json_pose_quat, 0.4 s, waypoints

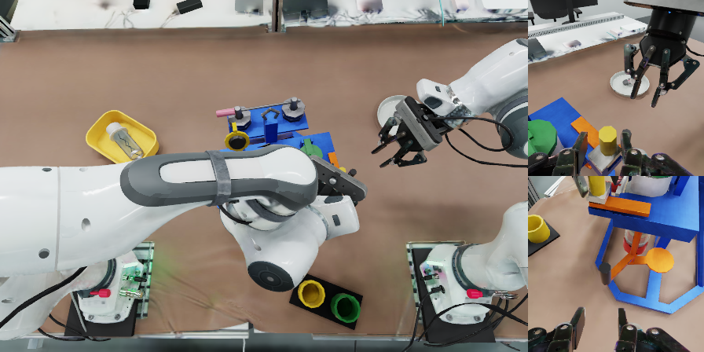R 275 -263 249, -23 51 -83, 91 41 0, 36. L 209 -133 305, 67 -47 -57, -58 -82 0, 36. Camera -14 30 934, 33 2 -94, 0 -100 -2
{"right": {"position": [0.275, -0.263, 0.249], "rotation": [0.244, -0.520, -0.803, -0.160], "gripper": 0.036}, "left": {"position": [0.209, -0.133, 0.305], "rotation": [0.140, 0.843, -0.269, 0.443], "gripper": 0.036}}

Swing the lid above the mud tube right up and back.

{"right": {"position": [0.301, -0.320, 0.259], "rotation": [0.155, -0.612, -0.764, -0.134]}, "left": {"position": [0.185, -0.120, 0.351], "rotation": [0.137, 0.844, -0.270, 0.443]}}
